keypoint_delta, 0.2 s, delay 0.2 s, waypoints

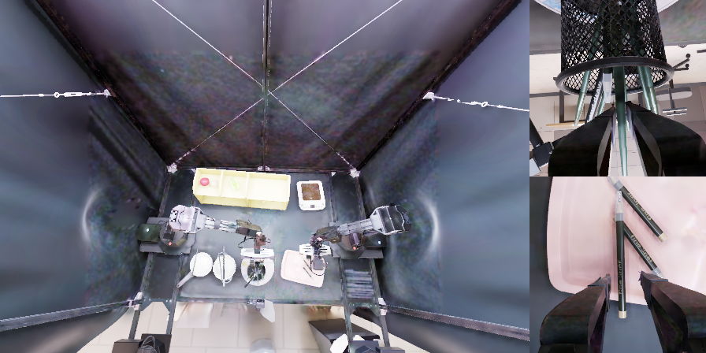R 267 1197 100, -2 91 -40, -100 0 4, 22. L -18 1120 39, -1 70 -71, 100 -1 -2, 7. Camera 1248, 2 90 44, 100 -2 0

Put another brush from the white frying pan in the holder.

R500501500506500499497501499 L497502502513500498488499498
